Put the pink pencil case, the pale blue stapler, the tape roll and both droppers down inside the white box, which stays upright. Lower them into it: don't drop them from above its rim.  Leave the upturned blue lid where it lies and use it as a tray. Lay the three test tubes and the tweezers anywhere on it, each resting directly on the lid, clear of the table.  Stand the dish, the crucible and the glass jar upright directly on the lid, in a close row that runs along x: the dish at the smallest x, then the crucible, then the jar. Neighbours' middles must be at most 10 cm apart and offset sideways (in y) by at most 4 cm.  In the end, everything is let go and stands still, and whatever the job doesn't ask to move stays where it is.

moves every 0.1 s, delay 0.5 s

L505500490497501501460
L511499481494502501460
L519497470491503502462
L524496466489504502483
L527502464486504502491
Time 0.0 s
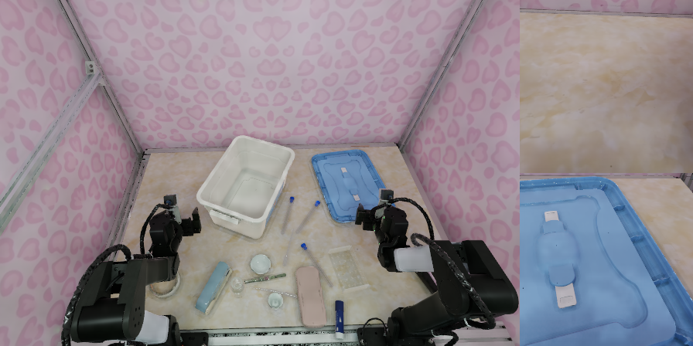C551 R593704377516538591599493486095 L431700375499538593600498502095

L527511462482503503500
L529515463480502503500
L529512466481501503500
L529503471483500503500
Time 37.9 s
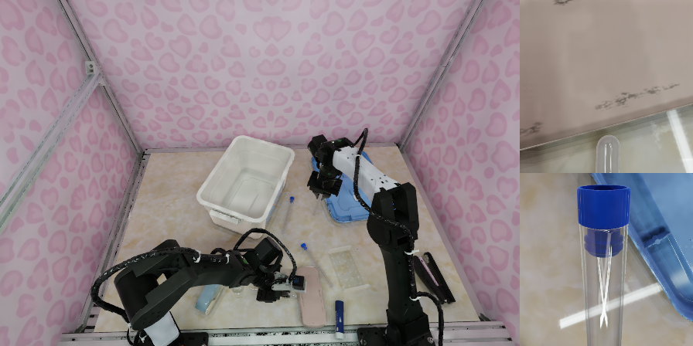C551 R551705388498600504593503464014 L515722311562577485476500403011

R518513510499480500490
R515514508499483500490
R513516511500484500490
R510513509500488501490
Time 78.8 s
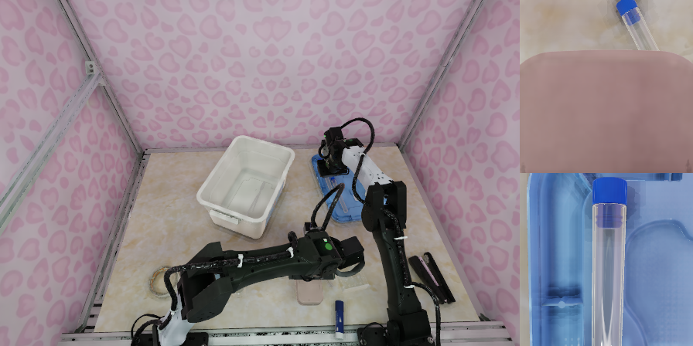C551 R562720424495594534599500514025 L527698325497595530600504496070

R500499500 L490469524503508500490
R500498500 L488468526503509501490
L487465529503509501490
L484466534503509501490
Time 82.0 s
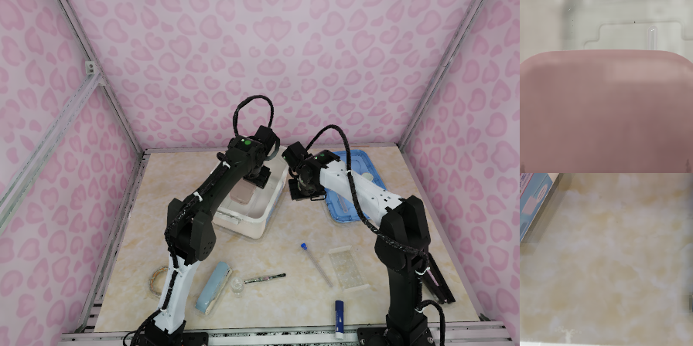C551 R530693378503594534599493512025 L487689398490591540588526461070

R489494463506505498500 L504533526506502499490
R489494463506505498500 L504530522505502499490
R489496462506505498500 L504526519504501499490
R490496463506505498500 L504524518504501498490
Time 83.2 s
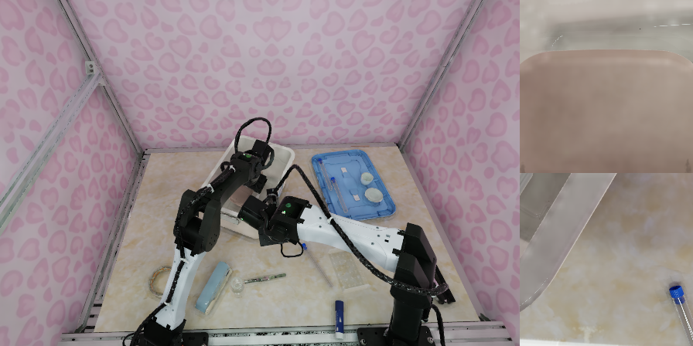C551 R505688342500590544599494512025 L485712410489589544586531460070

R484506472509504499500 L504512509
R482508473509504499500 L504512509
R482509472510503499500 L503510507
R482509472510503500500 L502506505
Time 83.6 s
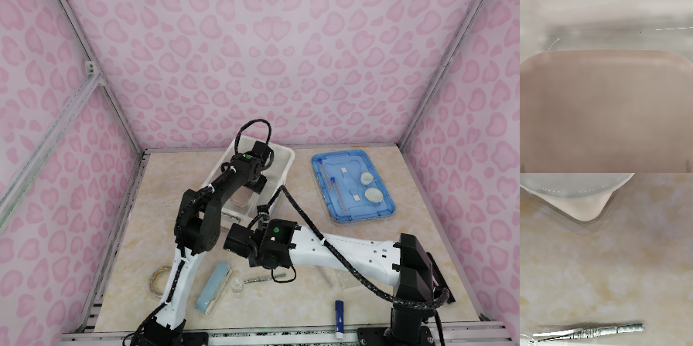C551 R498687329497588548599496512025 L485713411489589545586531460070

R490507484509503499500 L501501503
R492506487509503499500 L501498503
R493506489509503499500 L500498501
R491506488509503499500
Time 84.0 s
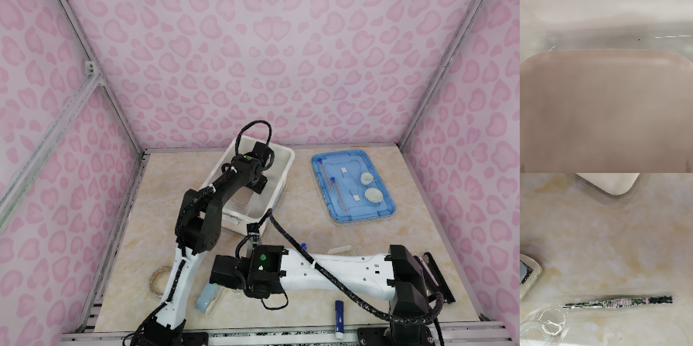C551 R490688318494585552599499513025 L485716412489588546586531460070

R494506491508502498500
R497507493508502498500
R499506497508502498500
R498505496508502498500
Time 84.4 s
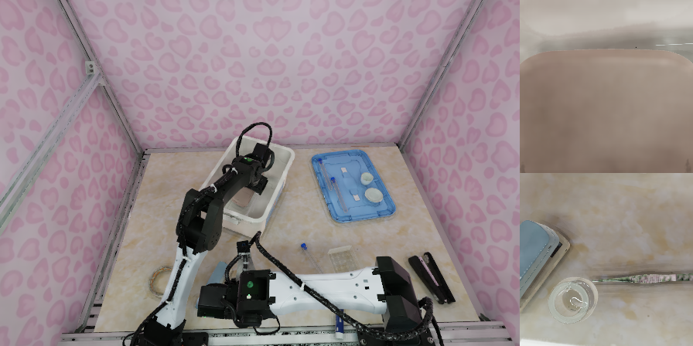C551 R485689310492583555599501513025 L486716413490588547586531460070

R497506495508501497500
R498506496508501497500
R500506498508501497500 L500498500
R500506499507501497500
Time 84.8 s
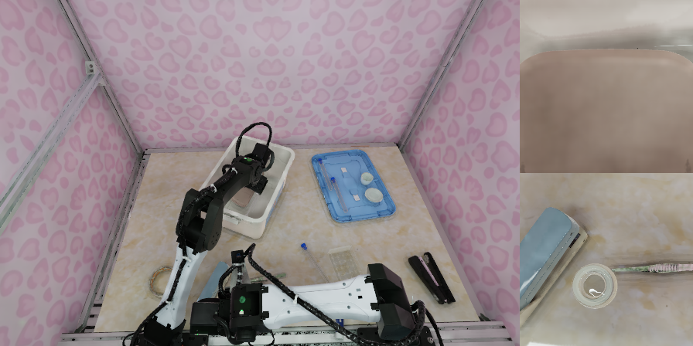C551 R482690305489582557599503514025 L486716413490588547586531460070

R499505498507501497500 L500498500
R500505500507502497500 L500498500
R502506502507502496500
R504506504507502496500
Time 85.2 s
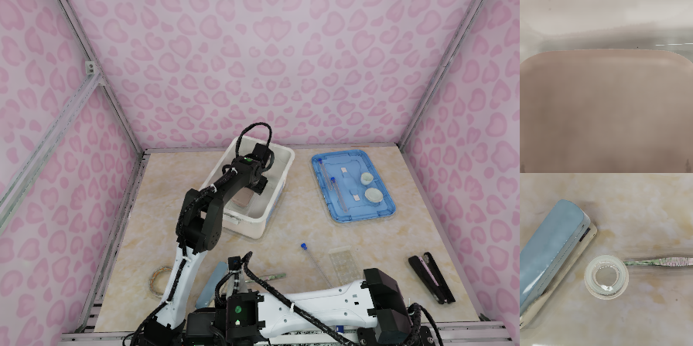C551 R479690302488581558599504515025 L486716413490588547586531460070

R505505505507501496500
R505505505506501496500 L501498500
R505505505506501496500
R504506504505501496500 L501498501
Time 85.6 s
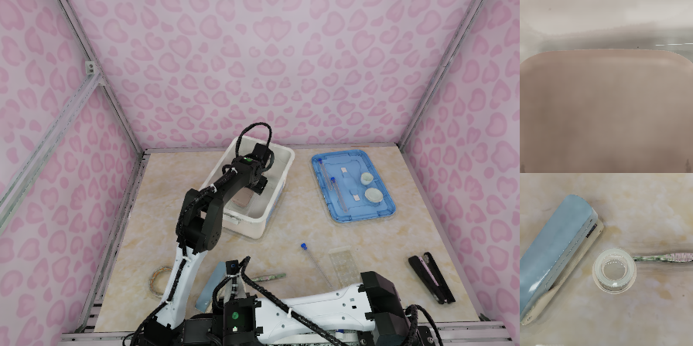C551 R478690301487580559599505514025 L486716413490588547586531460070

R504505502504500497500 L501498501
R503503501503500498500 L501497501
R503501501 L501498501
R503501501 L501498501
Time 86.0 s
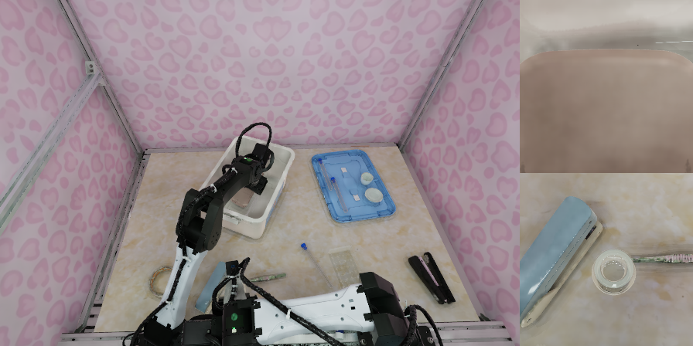C551 R478690301488579560599504514025 L485717413489588546586531460070

R502502501 L501498501
L501498501
L501498501
L501498501
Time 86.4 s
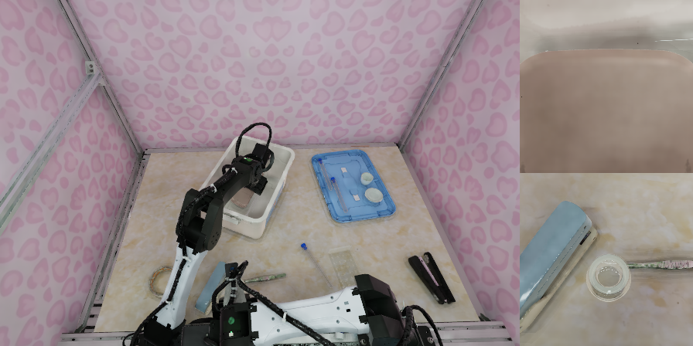C551 R479691302490577564599501514025 L485717413489588546586531460070

R500500500499500500540 L501498501500500499516
R500500500499500500540 L501498501500500499516
R500500500499500500530 L501498501500500499514
R500500500499500500510
R500500500499500500505 L500502499
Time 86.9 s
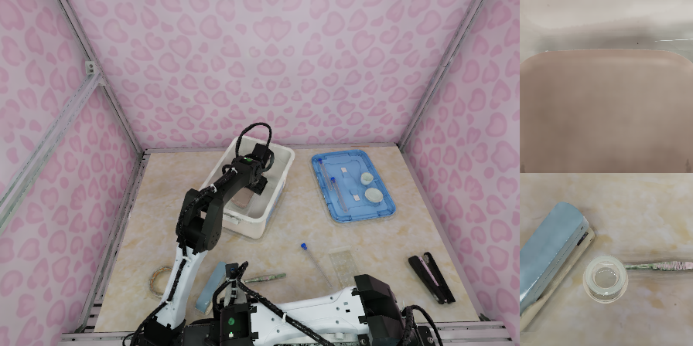C551 R479691302491576564599500514025 L485717413489588546586531460070

L500502499
L499502499
L499502498
L500488494
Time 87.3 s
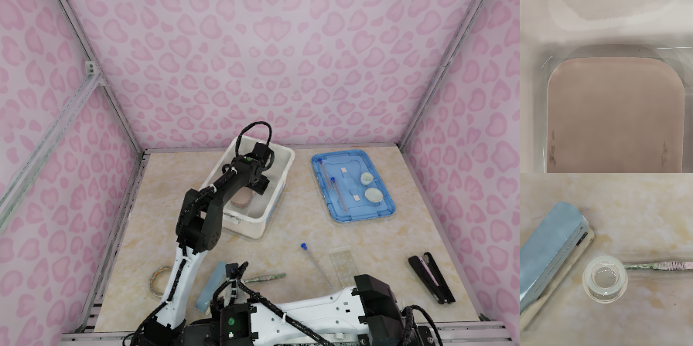C551 R479691302491576564599500514074 L486716413490588547586531460084

L501473491
L502470491
L501459487502499499500
L498451483503497498500
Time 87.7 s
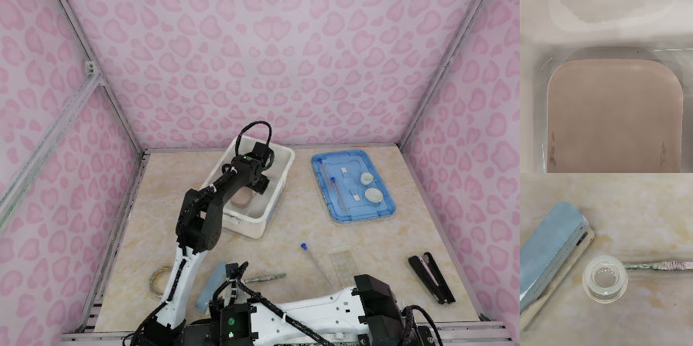C551 R479691302491576564599500514074 L486715413490588547586531460084

L497445479503496498500
L494448473502494498500
L491456469501493498500
L488463466500492499500
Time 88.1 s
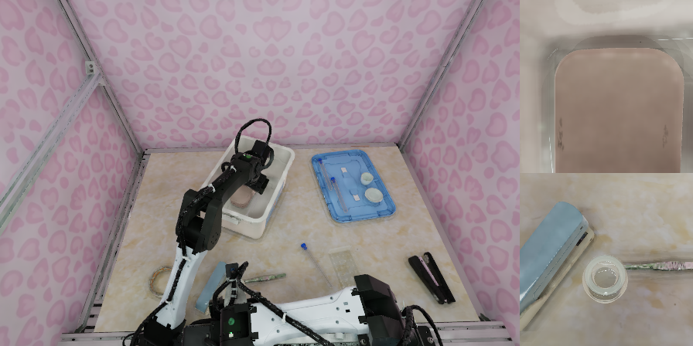C551 R479691302491576564599500514074 L485712412489589545586531459084

L484467466499491499500
L481468467500491499500
L481472470500491499500
L475474471500490499500
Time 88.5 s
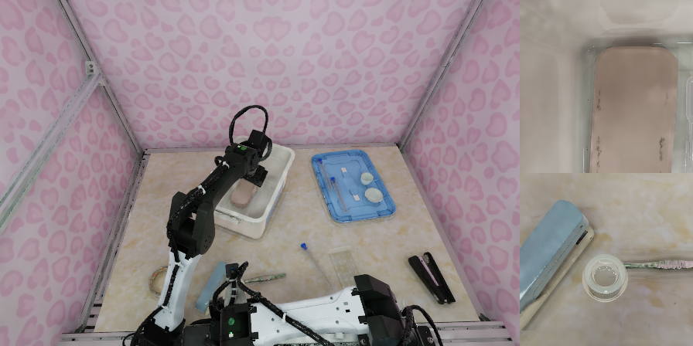C551 R479692302491577563599500514074 L484694407492587549589529464084

L470476474500489499500
L463481474499489498500
L457484476499488498500
R499501504 L455489478499488497500
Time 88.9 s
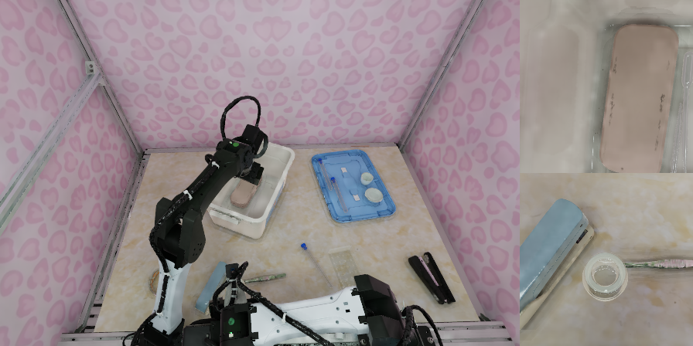C551 R479692302491577563599500514074 L479683399491587548592526470084

R498503508 L458492479499489495500
R497506513 L460496479499490495500
R496509518 L461497480499491494500
R496513521 L462498481500491494500
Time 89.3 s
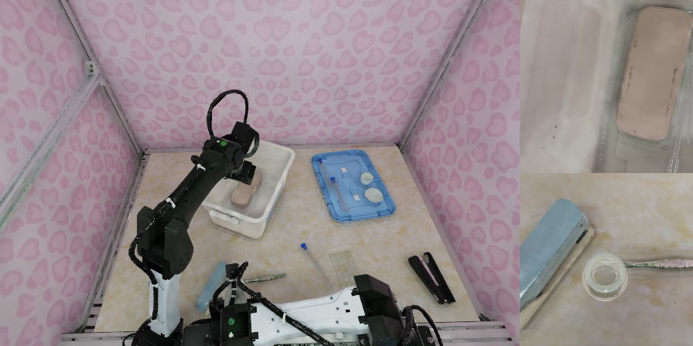C551 R479692302491577563599500514074 L470675392489587548595523480084

R495515521 L463499483500491493500
R494516519 L464500484501491493500
R492516518 L464502485501491494500
R492519516 L464505485501492494500
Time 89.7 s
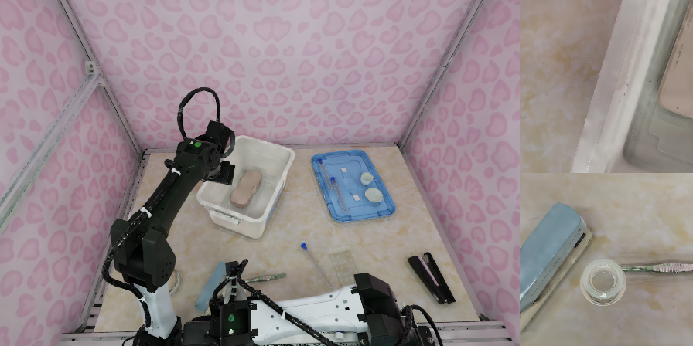C551 R479692305492577563599500513074 L455672386487588546598519491084

R492521515 L465507486501492494500
R494525510 L466511486501493495500
R494528507 L467514486501494495500
R495530503 L469518486501494496500
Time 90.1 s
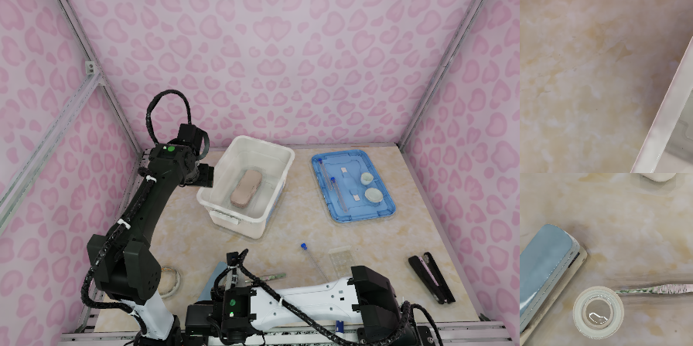C551 R479696311493577563599499513074 L441670381487589544599513502084

R495531501 L469520486502494496500
R495530501 L470522487502494497500
R495529501 L470522488502495497500
R496528501 L473521490502495497500
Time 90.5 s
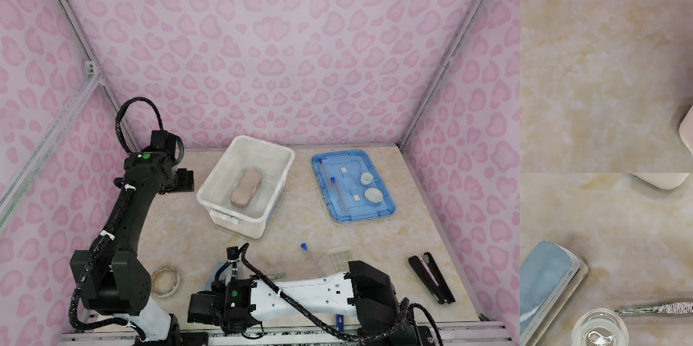C551 R478700315492577563599500513074 L428673376487590542599508514084

R497526502 L477519492502496498500
R497523502 L482516493502498498500
R497518502 L491510497
R498517501 L493508498503500500500
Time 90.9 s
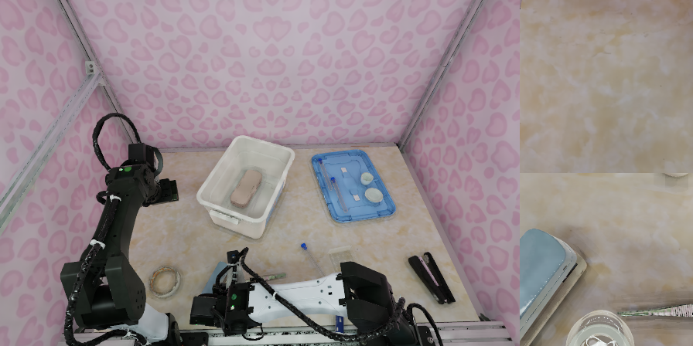C551 R478706315492577563599500514074 L416679370486591539597504524084

R499516501 L494508498503500500500
R500517501 L493510496
R500517501 L492509496501499500500
R500517501 L494509497
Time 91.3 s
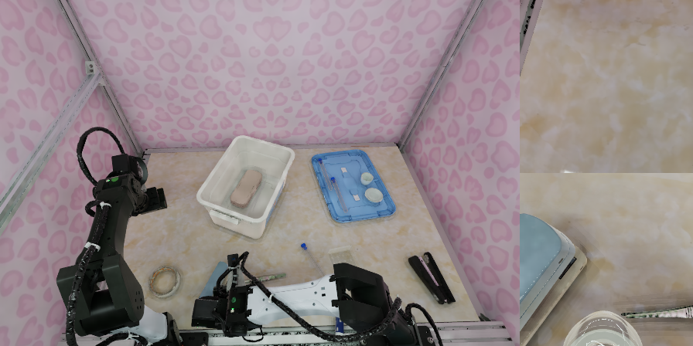C551 R478711315491577563599500514074 L408684366486592538595502531084

R500516501 L495508497501500499500
R500516501 L495510496
R500516501 L495510496501500499500
R501515501 L498508498
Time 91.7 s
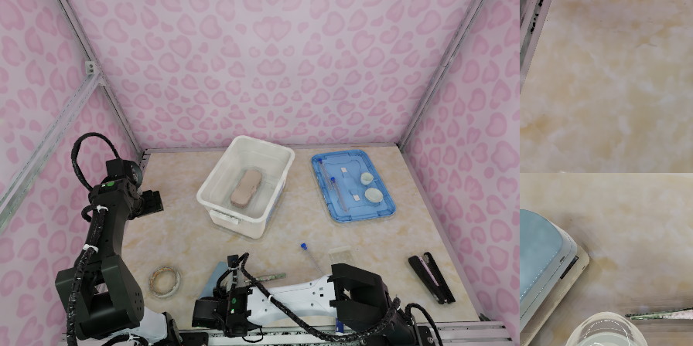C551 R477712315491577563599501514074 L405686365485591538594501533084

R501514501 L501506499
R501512501 L502504500
R500512501 L502504500
R501512501 L502505499
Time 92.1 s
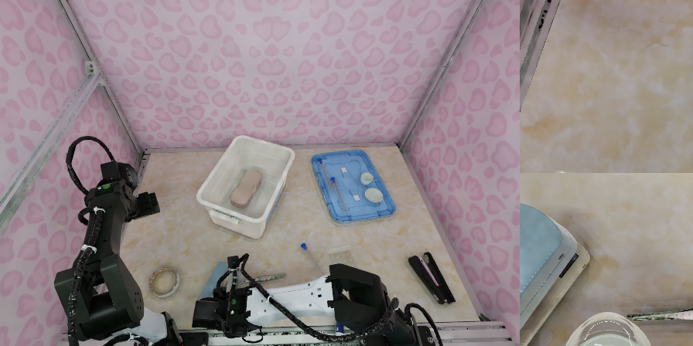C551 R477713315490577563599501514074 L402687364485591538594500535084

R501510501 L502505499
R501506501 L502504499
hold
hold
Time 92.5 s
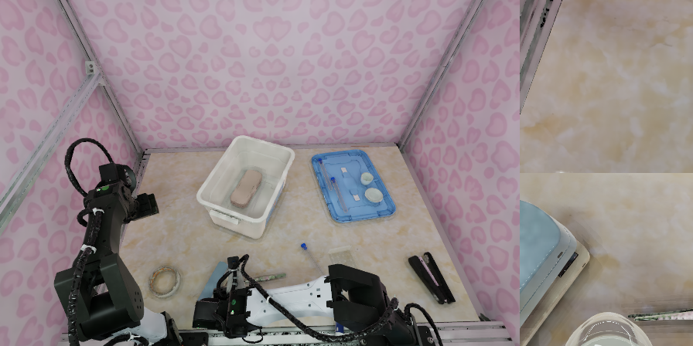C551 R477714315490577563599501514074 L402688364486591539594500535084

hold
hold
hold
hold
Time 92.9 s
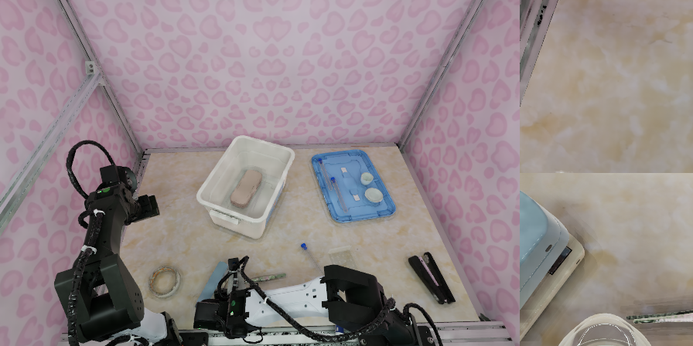C551 R477717315491577563599500514074 L403689364486591539594500534084

R500499500501500500460
R500499500501500500460
R500499500501500500460
R500499500501500500460
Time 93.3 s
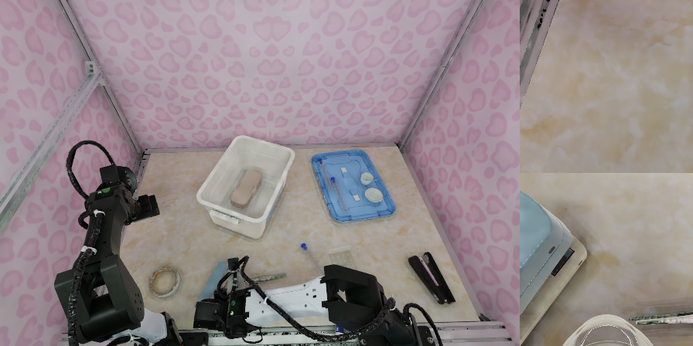C551 R477717315491577563599500514074 L403689364486591540594500534084

R500500500501500500460
R500500500501500500460
hold
hold
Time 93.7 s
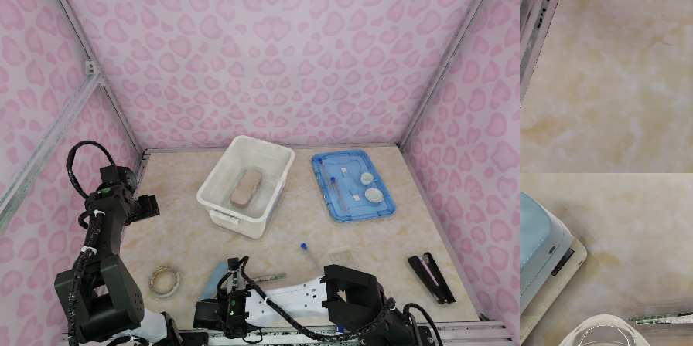C551 R477717315491577563599500514045 L403689364486591540594500534084

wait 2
R501482501
R501465501
R509452509
R515439516500501502490
R523441523500502504490
R529447529499503504490
R534462530498502502490
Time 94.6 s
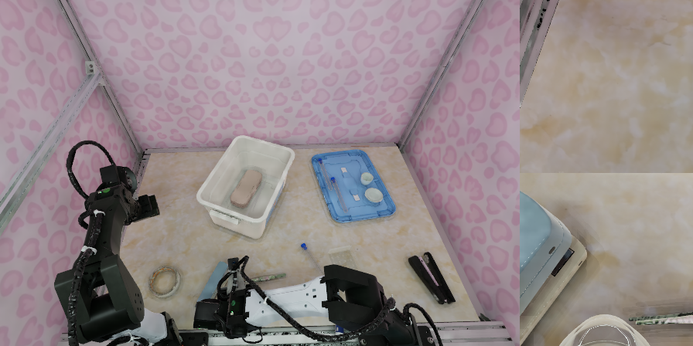C551 R478717315492577563599499514045 L403689364486591540594500534084

R535476527498501500490
R534482525497500500490
R530481524497500502490
R527479526498500505490
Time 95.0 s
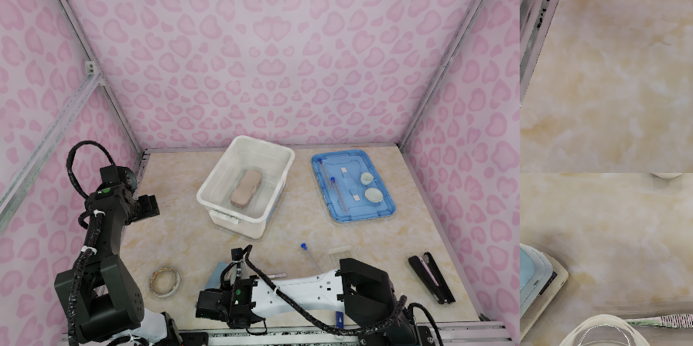C551 R483704322493577564599499511045 L403689364486591540594500534084

R525478527498500506490
R524479527498500506490
R523480528499499506490
R523482528499499506490
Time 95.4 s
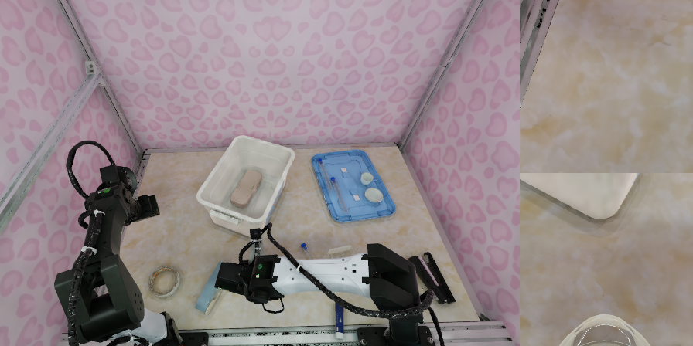C551 R497702331501578563599493507045 L403689364486591540594500534084

R523482529499499505490
R521481531500499506490
R519481531500499506490
R519482531500498506490
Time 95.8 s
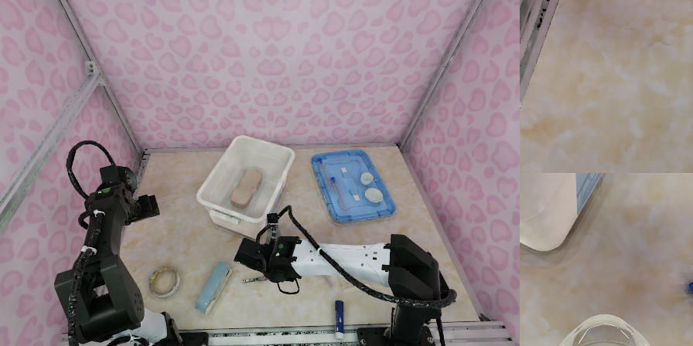C551 R509700341504579561600493503045 L403689364486591540594500534084

R519482532501498506490
R519482533501498507490
R519482533502498507490
R517481534502498507490
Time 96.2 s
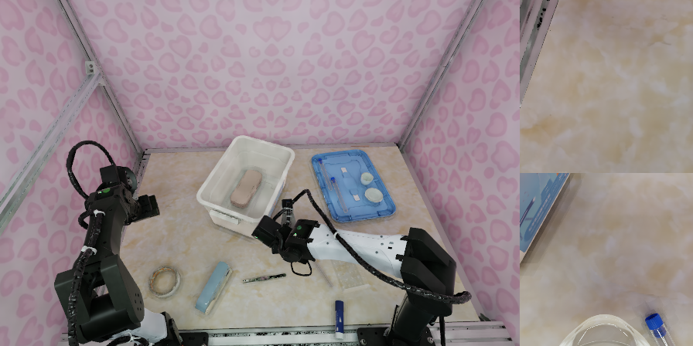C551 R520699351507580559600491500045 L403689364486591539594500534084

R517480534503497507490
R516479535504497507490
R516478537504497507490
R515478538505497507490
